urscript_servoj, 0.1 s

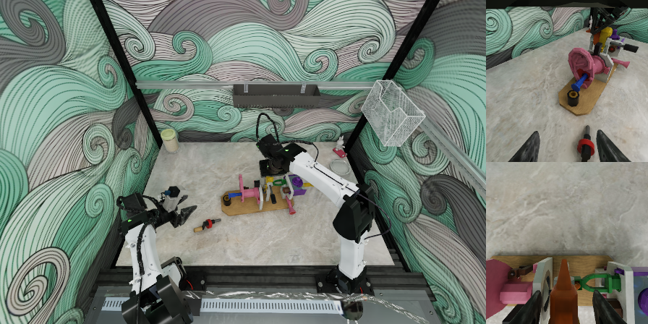R joints 38 114 109 -60 14 27, 395 -39 184, 47 7 -88, 15 -99 0, 50. L joints 33 52 36 -46 66 60, 232 273 194, 66 -66 -36, -71 -71 0, 59. Camera -132 66 861, 65 1 -76, 1 -100 0
servoj([0.6596, 1.9847, 1.8948, -1.0468, 0.2375, 0.4655]) # right
rq_move(121) # right
servoj([0.5835, 0.9132, 0.6251, -0.8027, 1.1564, 1.0485]) # left
rq_move(98) # left

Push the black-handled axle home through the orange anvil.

servoj([0.6602, 1.9898, 1.9071, -1.0468, 0.2409, 0.4604]) # right
rq_move(118) # right
rq_move(96) # left
